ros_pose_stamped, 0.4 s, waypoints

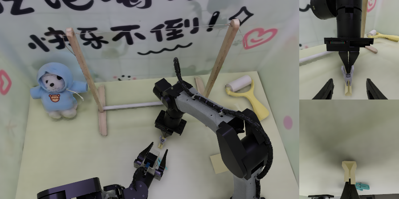R 272 -87 33, -27 20 -94, -50 -87 -4, 1. L 210 -54 78, 85 -51 -11, -52 -86 -2, 53. Camera 32 -18 852, 43 -2 -90, -7 -100 -1
right_pose: {position: {x: 0.2722, y: -0.0874, z: 0.0326}, orientation: {x: -0.952, y: 0.252, z: 0.160, w: 0.061}}
right_gripper: {position: 0.0014}
left_pose: {position: {x: 0.2102, y: -0.0539, z: 0.0784}, orientation: {x: 0.717, y: -0.205, z: 0.643, w: 0.174}}
left_gripper: {position: 0.0531}

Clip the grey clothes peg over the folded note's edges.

right_pose: {position: {x: 0.2722, y: -0.0873, z: 0.0325}, orientation: {x: -0.952, y: 0.252, z: 0.159, w: 0.062}}
right_gripper: {position: 0.0000}
left_pose: {position: {x: 0.2087, y: -0.0478, z: 0.0836}, orientation: {x: 0.718, y: -0.193, z: 0.646, w: 0.175}}
left_gripper: {position: 0.0538}
